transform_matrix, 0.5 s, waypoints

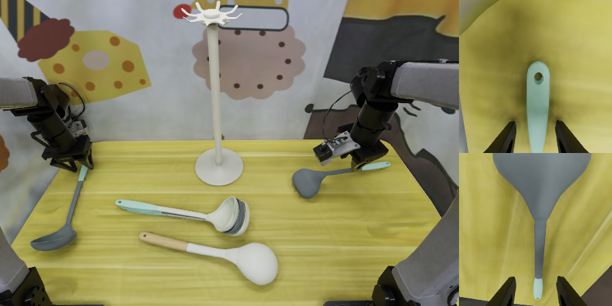R 333 -342 82, 4 -7 -100, 96 27 2, 44. L 379 395 15, 1 -3 -100, 15 -99 3, 44. Camera -55 -26 552, 67 -1 -75, -1 -100 0
right matrix: -0.267 0.963 0.042 0.333 0.961 0.270 -0.068 -0.342 -0.076 0.022 -0.997 0.082; gripper: 0.044
left matrix: 0.989 0.151 0.006 0.379 0.151 -0.988 -0.027 0.395 0.001 0.027 -1.000 0.015; gripper: 0.044

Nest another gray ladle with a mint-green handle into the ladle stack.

right matrix: -0.267 0.963 0.043 0.333 0.961 0.269 -0.068 -0.342 -0.077 0.023 -0.997 0.082
left matrix: 0.990 0.143 -0.014 0.372 0.142 -0.989 -0.036 0.392 -0.019 0.033 -0.999 0.008; gripper: 0.000
